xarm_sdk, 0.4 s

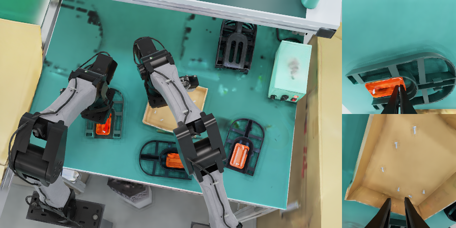R 369 34 42, -1 0 -100, -91 -42 0, 26. L 297 189 31, -1 0 -100, 99 -12 -1, 3. Camera -41 -86 1262, 29 6 -96, 19 -98 0
right.set_servo_cartesian([369.3, 33.6, 42.5, 179.7, 0.1, -65.1])
right.set_gripper_position(237)
left.set_servo_cartesian([297.0, 188.5, 31.3, -179.4, 0.1, 83.1])
left.set_gripper_position(32)

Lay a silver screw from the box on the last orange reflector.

right.set_servo_cartesian([365.4, 31.8, 9.7, 179.3, 0.0, -65.0])
left.set_servo_cartesian([295.8, 187.0, 31.8, -179.2, 0.1, 83.1])
left.set_gripper_position(0)
